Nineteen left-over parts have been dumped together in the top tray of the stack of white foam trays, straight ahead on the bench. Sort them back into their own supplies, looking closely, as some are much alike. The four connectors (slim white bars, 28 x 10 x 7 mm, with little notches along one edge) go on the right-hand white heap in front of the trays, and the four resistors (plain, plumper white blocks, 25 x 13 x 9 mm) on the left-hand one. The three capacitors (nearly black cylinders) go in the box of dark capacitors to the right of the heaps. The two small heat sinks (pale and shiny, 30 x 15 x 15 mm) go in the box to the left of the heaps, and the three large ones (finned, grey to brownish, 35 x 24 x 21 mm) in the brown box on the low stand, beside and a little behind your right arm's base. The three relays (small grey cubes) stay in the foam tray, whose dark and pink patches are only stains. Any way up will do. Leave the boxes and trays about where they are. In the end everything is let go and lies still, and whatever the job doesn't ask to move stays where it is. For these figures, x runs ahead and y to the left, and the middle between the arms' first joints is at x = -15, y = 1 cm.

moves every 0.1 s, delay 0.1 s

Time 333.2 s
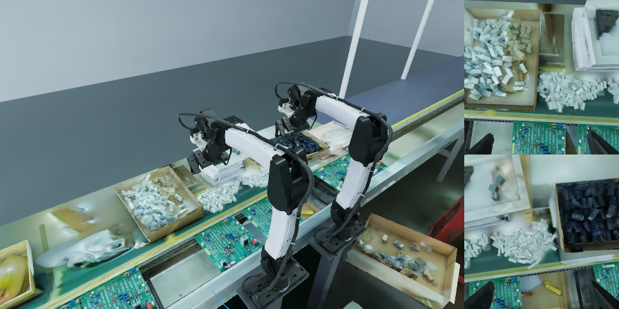C534 R557645497475584548589501545091 L475646440467585541578500562091

hold
hold
hold
hold
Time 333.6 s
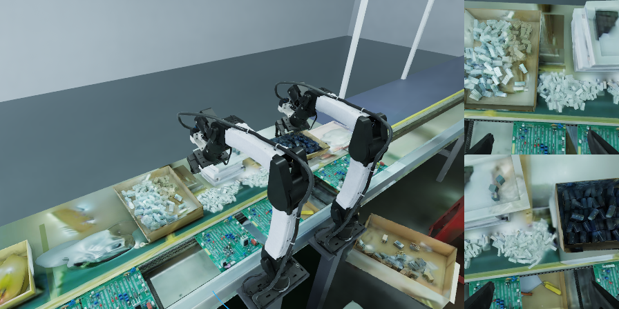C534 R557645497475584548589501545091 L475645440467585541578500562091

hold
hold
hold
hold
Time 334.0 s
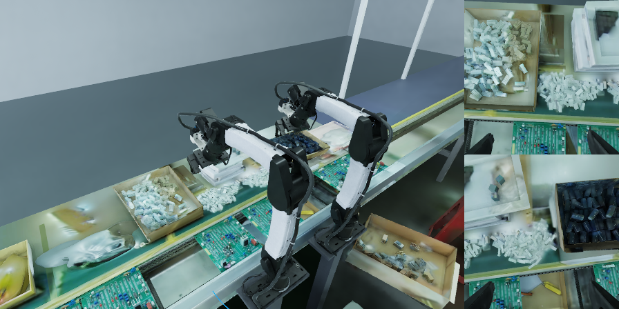C534 R557645497475584548589501545091 L475645440467585541578500562091

done
